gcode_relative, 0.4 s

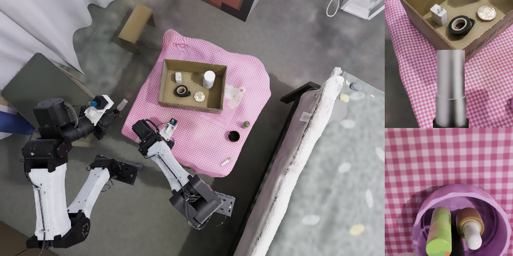R 182 45 53, 10 -1 -99, -24 -97 -1, 20. L 221 207 279, 65 -34 -67, -51 -86 -5, 20. Camera 154 -94 930, 15 4 -99, 29 -96 0

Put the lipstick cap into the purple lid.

T1 G91 G1 X0.0 Y0.0 Z0.0 A0.0 B0.1 C-0.2 S31.4
T2 G91 G1 X0.0 Y0.0 Z0.0 A0.0 B0.0 C0.0 S0.0
